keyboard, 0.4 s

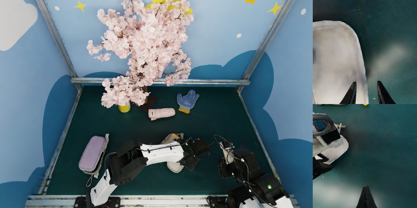R 317 756 287, -18 75 64, 96 0 27, 0. L 181 856 319, 22 95 21, 76 -3 -64, 31. Camera 891, 2 78 63, 100 -3 0

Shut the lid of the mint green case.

L> a1 f1 x1
